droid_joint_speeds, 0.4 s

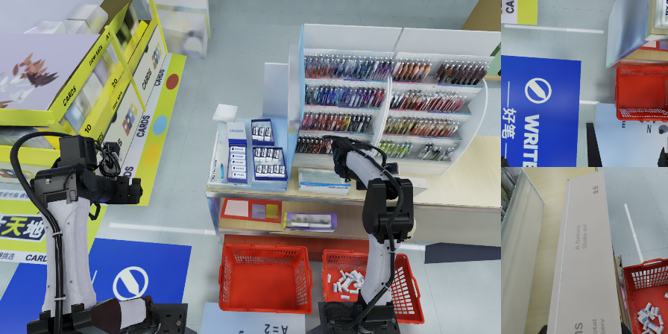R joints 2 126 97 -64 61 110, 421 -443 110, 1 -87 -49, -96 13 -26, 38. L joints 11 78 97 -84 6 12, 277 350 298, 44 -1 -90, -2 -100 0, 92. Camera -94 16 955, 56 -1 -83, -1 -100 0

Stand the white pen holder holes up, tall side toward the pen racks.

[0.07, -0.39, -0.69, 0.81, 0.11, -0.43, 0.65, 0.00, 0.00, 0.00, 0.00, 0.00, 0.00, 0.00]
